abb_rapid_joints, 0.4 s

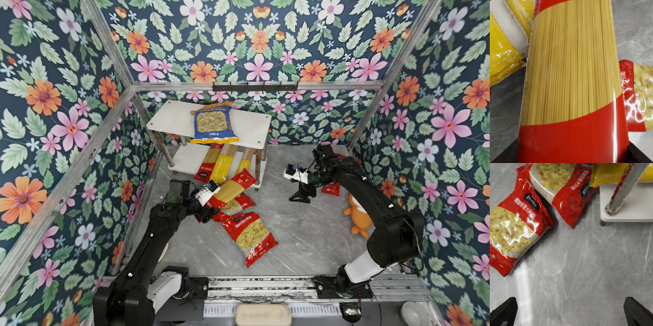R joints 13 93 82 -61 -36 -57, 322 -135 190, 10 62 -78, 97 -23 -5, 94. L joints -6 60 46 -37 29 35, 271 195 168, 47 -53 -71, -77 -64 -3, 75. Camera -108 60 897, 63 0 -78, 0 -100 -1
T_ROB_R: MoveAbsJ [12.6,92.8,81.9,-61.3,-35.8,-57.5], vmax, fine, tool0;
T_ROB_R: g_MoveTo 93.8;
T_ROB_L: MoveAbsJ [-6.2,60.4,46.1,-37.5,29.1,34.5], vmax, fine, tool0;
T_ROB_L: g_MoveTo 75.3;

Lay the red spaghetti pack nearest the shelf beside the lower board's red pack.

T_ROB_R: MoveAbsJ [2.9,88.1,71.7,-43.8,-26.2,-36.5], vmax, fine, tool0;
T_ROB_R: g_MoveTo 94.6;
T_ROB_L: MoveAbsJ [13.2,75.3,53.0,-34.8,31.4,37.5], vmax, fine, tool0;
T_ROB_L: g_MoveTo 35.1;
